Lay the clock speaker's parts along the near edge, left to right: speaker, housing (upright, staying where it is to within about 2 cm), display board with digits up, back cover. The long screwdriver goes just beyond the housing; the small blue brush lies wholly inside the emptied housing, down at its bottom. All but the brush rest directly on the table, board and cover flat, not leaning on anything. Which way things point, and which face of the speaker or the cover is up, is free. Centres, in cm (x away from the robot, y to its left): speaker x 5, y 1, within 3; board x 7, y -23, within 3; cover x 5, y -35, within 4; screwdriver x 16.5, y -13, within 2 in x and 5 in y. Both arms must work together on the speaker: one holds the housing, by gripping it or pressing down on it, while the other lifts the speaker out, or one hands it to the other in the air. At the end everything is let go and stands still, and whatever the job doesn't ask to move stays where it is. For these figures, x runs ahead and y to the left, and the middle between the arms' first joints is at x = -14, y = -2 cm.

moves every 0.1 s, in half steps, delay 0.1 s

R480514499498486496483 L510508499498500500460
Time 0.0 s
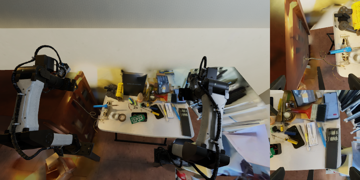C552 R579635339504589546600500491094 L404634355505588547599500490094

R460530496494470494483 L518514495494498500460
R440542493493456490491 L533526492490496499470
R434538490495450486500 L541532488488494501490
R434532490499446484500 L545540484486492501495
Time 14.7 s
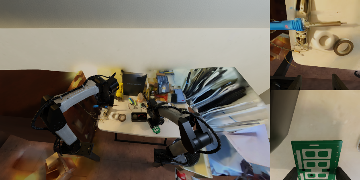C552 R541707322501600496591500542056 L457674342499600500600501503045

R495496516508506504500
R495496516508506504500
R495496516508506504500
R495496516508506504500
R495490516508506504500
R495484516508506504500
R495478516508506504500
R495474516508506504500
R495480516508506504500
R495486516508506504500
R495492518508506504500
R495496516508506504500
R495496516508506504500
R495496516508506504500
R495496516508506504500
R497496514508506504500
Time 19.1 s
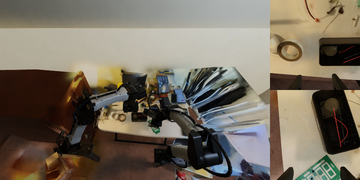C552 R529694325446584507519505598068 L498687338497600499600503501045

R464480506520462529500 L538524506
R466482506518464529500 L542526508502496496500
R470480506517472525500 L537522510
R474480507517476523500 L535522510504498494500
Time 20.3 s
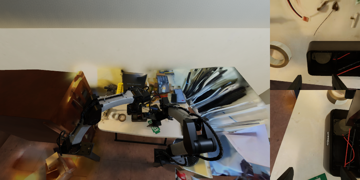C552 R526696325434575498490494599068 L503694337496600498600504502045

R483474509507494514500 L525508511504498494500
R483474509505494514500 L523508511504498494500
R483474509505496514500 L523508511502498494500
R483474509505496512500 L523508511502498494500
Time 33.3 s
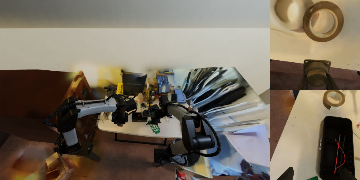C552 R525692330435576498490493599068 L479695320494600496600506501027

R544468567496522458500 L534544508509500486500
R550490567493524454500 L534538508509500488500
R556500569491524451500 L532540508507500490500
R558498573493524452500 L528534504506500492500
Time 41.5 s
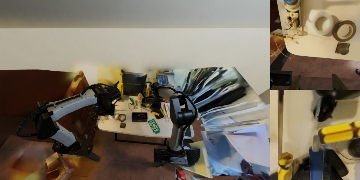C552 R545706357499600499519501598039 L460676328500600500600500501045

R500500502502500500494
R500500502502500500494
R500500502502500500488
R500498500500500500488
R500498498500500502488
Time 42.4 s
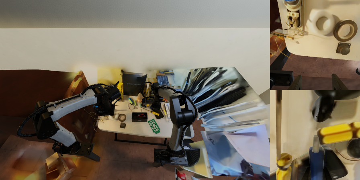C552 R545706357499600500519500598017 L460677328499600500600501501045

R502498498500502500494
R500468498500500500504
R500438498
R489400489500494502500
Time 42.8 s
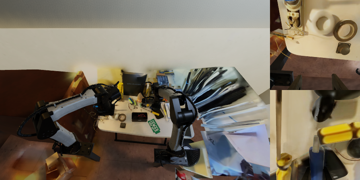C552 R546706357500600498519502598017 L460677328499600500600501501045

R475368485502488502500
R454386467504486502500
R439420448502486500500
R432458432496488500500
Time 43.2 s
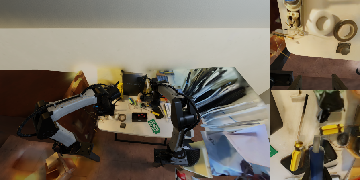C552 R539691355499600502510498599017 L460677328499600500600501501045

R457478446494498500500
R461484448496502500500
R455480449498504500500
R441476443502502500500
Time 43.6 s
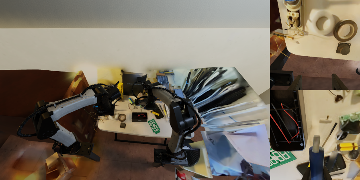C552 R531692348500600499504501600017 L460677328499600500600501501045

R452474455
R458488458502502502500
R458502460502502502500
R458508462502502502500
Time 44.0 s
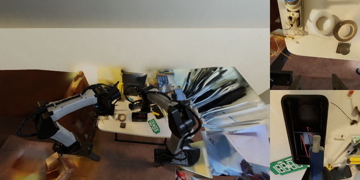C552 R521693339501600497498503600017 L460677328499600500600501501045

R465522480506502504500
R482528501508506506500
R495534512508508506500
R497522516508508506500
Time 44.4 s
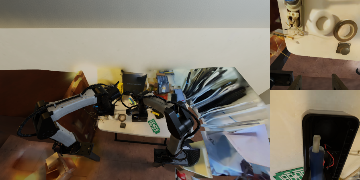C552 R517698334502600497494503600017 L460677328499600500600501501045

R495522518506508504500
R497522516504508504500
R499526512502508502500
R502526508502508502500
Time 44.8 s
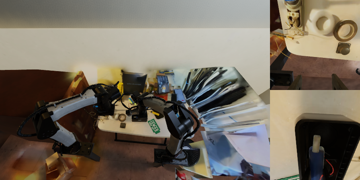C552 R517701335500600499494501600017 L460677328499600500600501501045

R501524510502508502500
R499520510502508502500
R499520512502508502500
R502520508500508502500
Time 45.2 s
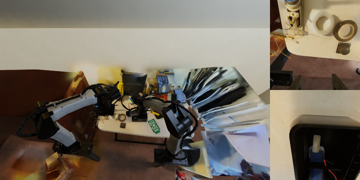C552 R517705336500600500494500600017 L460677328499600500600501501045

R502514508500508502500
R502508508500508502500
R502506508500508500500
R504504506500508500500
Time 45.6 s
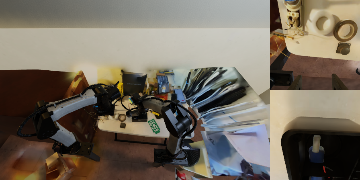C552 R517706336499600500494500600017 L460677328499600500600501501045

R504504506500508500500
R504504506500508500500
R504504504500508500500
R502504504498508502500
R502502504498508502514
R504502504498508500506
R504502502498508500500
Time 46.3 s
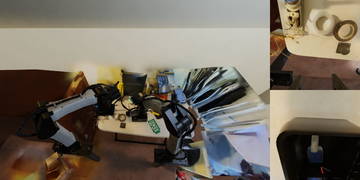C552 R516706337499600501494499600026 L460677328499600500600501501045

R504504498496506500500
R504504498496506500500
R504504498496506500500
R504504498496506500500
R504472496496506500500
R502440496496506500500
R508402496496512500500
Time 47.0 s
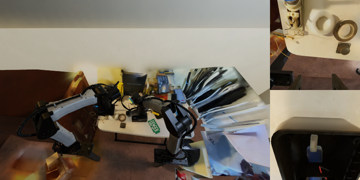C552 R517705336500600499495501600023 L460677328499600500600501501045

R510372503500520502500
R540394506502528502500
R570428508502532502500
R588464507498534500500
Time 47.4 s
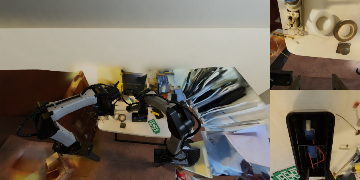C552 R521692339499600501505499600023 L460677328499600500600501501045

R592482507498532500500
R586488505498530500500
R576486506502526502500
R560482507504520502500
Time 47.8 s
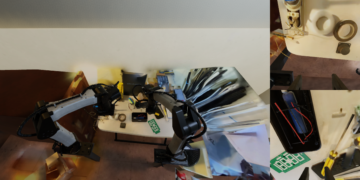C552 R534693342501600498521502598023 L460677328499600500600501501045

R544490506506516502500
R532496506506512502500
R526500507506510504500
R519496513510510505500
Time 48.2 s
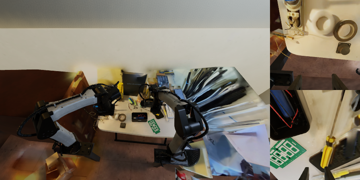C552 R543695342501600495532504595023 L460677328499600500600501501045

R515496515510510505500
R511496515510508505500
R509496515510508503500
R509496515508508502500
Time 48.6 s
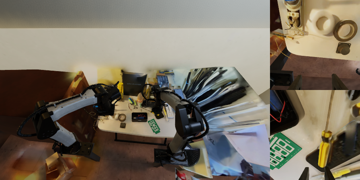C552 R546697343501600497536503593023 L460677328499600500600501501045

R511498513508508502500
R507496510508508502500
R506496508506506502500
R500492508506504502500
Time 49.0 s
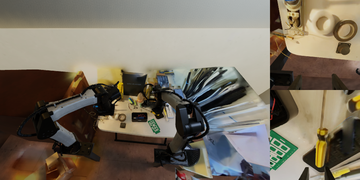C552 R547698343501600497538502593023 L460677328499600500600501501045

R499490510506504502500
R500490508506504502500
R500490508506504502500
R500490508506504502500
R500490508506504502500
R504504508506506502515
R506516508506506502515
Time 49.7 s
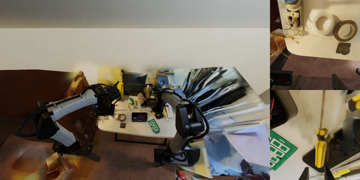C552 R547698343500600498538502593026 L460677328499600500600501501045

R506524506504506502508
R502516506504504502500
R500516508
R498518506
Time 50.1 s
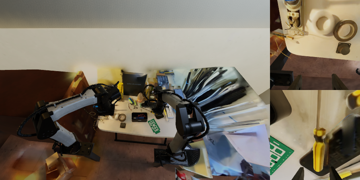C552 R548700344500600500540500592037 L460677328499600500600501501045

R500522504
R498524504
R498526502
R498526502
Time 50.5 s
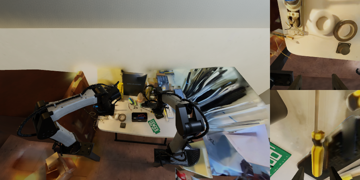C552 R548703344500600500540500592037 L460677328499600500600501501045

R498520502
R498514504
R498510502
R498508500
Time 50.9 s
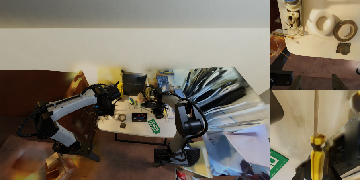C552 R548704344500600501540499592037 L460677328499600500600501501045

R498508498
R498508498
R498508498
R498506498
R498506498
R498506498
R498506498498500502494
R498506498498502502494
R498504498498500502488
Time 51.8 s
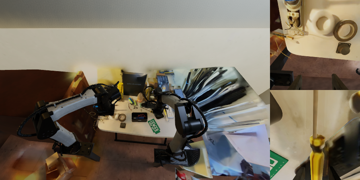C552 R548705344500600501540500592032 L460677328499600500600501501045

R498504500498500502488
R498504500498500502488
R498502500500500502488
R498502500500500502490
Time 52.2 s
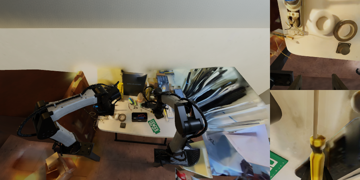C552 R548705344500600500540500592016 L460677328499600500600501501045

R498502500500500502491
R498502500500500502494
R498502500500500502494
R498472500500500502504
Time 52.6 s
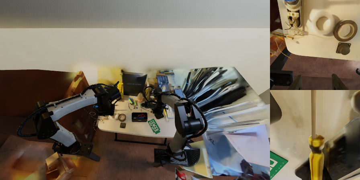C552 R548705344500600500540500592016 L460677328499600500600501501045

R498442500
R486424507492488504500
R471412516486476505500
R447430523480464507500
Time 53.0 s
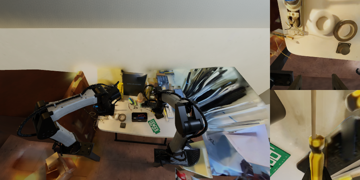C552 R547698348499600500539500592016 L460677328499600500600501501045

R431466514470458506500
R436492494468462504500
R440496491468462504500
R448490493472464504500
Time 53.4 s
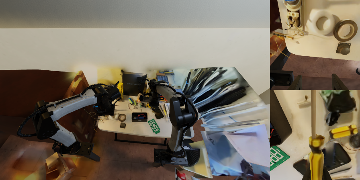C552 R538696353498599489524511597016 L460677328499600500600501501045

R450488501476466505500
R463490490480474505500
R479500475482478503500
R492504469484482503500
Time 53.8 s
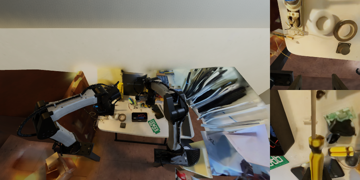C552 R532697356498599483513517598016 L460677328499600500600501501045

R494510472484482503500
R494516472484484503500
R494518472484484501500
R494518472486486501500
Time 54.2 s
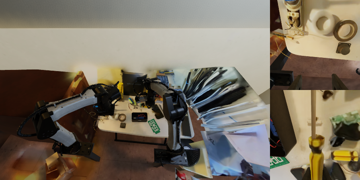C552 R532699355498598480508520598016 L460677328499600500600501501045

R493518474486486501500
R493518476488486503500
R491514481490488503500
R491508483492488504500
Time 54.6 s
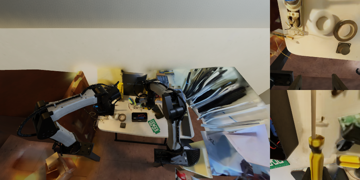C552 R533701353499597477506523597016 L460677328499600500600501501045

R489504487494490504500
R489502487494492504500
R491502485494492502500
R491502485492492502500
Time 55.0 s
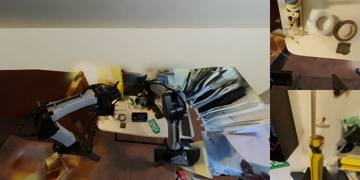C552 R533701353499597477505523597016 L460677328499600500600501501045

R491502485492492502500
R491502485492492502500
R491508483494492502500
R491512481494492502500
R491516481494492502500
R493518486496494504500
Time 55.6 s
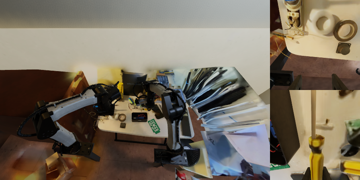C552 R533703351500597475504525597016 L460677328499600500600501501045

R493518490498494504500
R493520490496494502500
R492512492498496502500
R492508494
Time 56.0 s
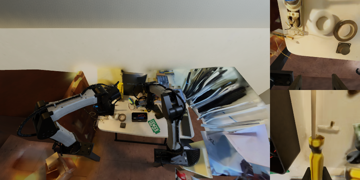C552 R532705351499597475504525597016 L460677328499600500600501501045

R492504492498496502500
R492502494
R492500492496496502500
R494500492496496502500
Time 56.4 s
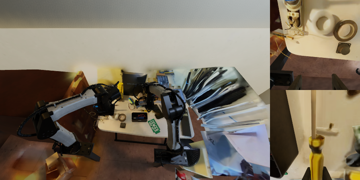C552 R532706351499597476504524597016 L460677328499600500600501501045

R494500492496496502500
R495500490496496502500
R494500492496496502500
R495500490496496502514
R494500492496496502509
R494500492496496502505
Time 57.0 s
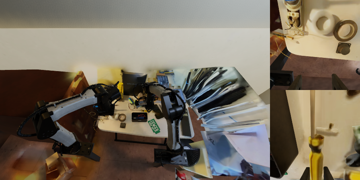C552 R532706351499597476504524597024 L460677328499600500600501501045

R494500492496496502500
R495500490496496502500
R495500490496496502500
R494500492
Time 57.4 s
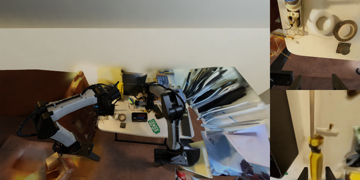C552 R532706351499597476503524597026 L460677328499600500600501501045

R498474500
R499448510
R499434512498506500500
R504432508500516498500
R511442489498530494500
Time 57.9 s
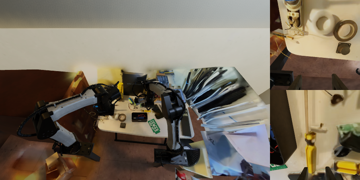C552 R531700354498598478503522598026 L460677328499600500600501501045

R515444483500542494500
R521444487506552492500
R527444489510556493500
R535454484510558493500
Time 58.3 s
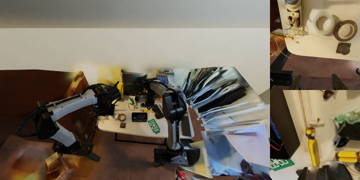C552 R533696353497598479523521595026 L460677328499600500600501501045

R539464484512558493500
R543472490514560493500
R542474498518560493500
R542476504520558493500
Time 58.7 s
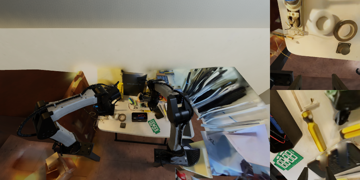C552 R539695349496598480548519585026 L460677328499600500600501501045

R542478504523558491500
R540480506523558491500
R537484510523558489500
R533488514523556487500
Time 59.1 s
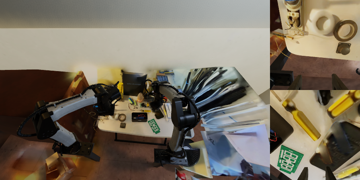C552 R544695347494599486570514570026 L460677328499600500600501501045

R531492516523552487500
R527492516521544489500
R525490517521538489500
R521492521521534489500
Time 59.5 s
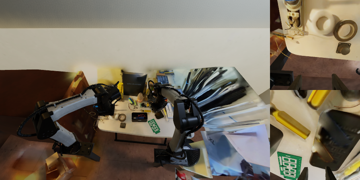C552 R546697346495599490582510557026 L460677328499600500600501501045

R519494519521532489500
R517494519521532489500
R517488519519526491500
R515482523519518491500
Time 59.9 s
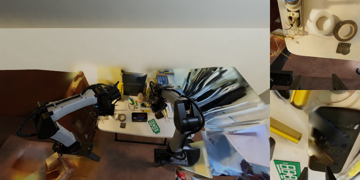C552 R547700346496600492589507544026 L460677328499600500600501501045

R513478523516512493500
R513478519516508493500
R513478517514506493500
R513478515514506493500
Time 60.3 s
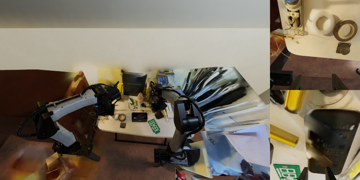C552 R547701347496600494591506542026 L460677328499600500600501501045

R513476515514506493500
R515476515514506493500
R515476515514506493500
R513476515512504493500
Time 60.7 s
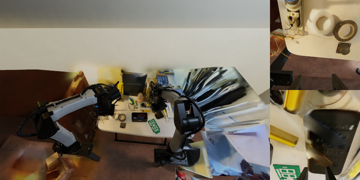C552 R547701347497600494591505541026 L460677328499600500600501501045

R513478515512504493500
R513476515512504493500
R513476515512504493500
R513476515512504493500
R513476515512504495500
R515476515512504495500
R511478513512504495500
R509482513510504495500
R509484513510504495500
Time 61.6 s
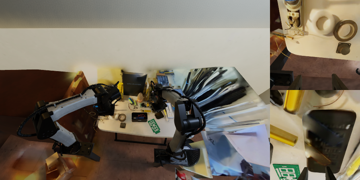C552 R548700347497600496591504541026 L460677328499600500600501501045

R509484511510504497500
R509484511510504497500
R507486510508504496500
R507486510508502496500
R507486510508502496500
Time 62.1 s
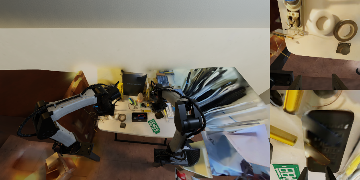C552 R548699347497600496591504541026 L460677328499600500600501501045

R507486510508502496500
R507486510508502496500
R507486510508502496540
R507488510508502496540
R506490508506502496540
R504494506504502498521
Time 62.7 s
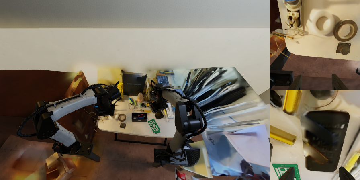C552 R548698348499600499591502541075 L460677328499600500600501501045

R504498504502502498511
R502498504
R502498504
R502498504
R504514506
R508528506
